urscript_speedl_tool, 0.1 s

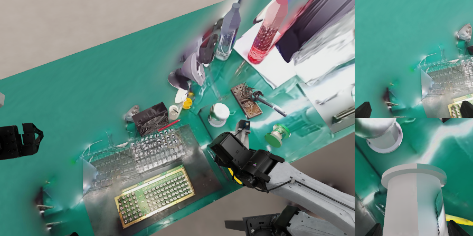R 183 727 210, 7 86 50, 97 5 -22, 71. L -372 497 177, -6 88 48, 99 -1 14, 94. Camera 817, 0 91 42, 100 0 0

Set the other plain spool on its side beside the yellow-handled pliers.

speedl(in_tool([0.005, 0.058, 0.056, -0.02, 0.57, 0.17]), a=5) # right
rq_move(174) # right
speedl(in_tool([0.000, 0.000, 0.000, 0.00, 0.00, 0.00]), a=5) # left
rq_move(0) # left
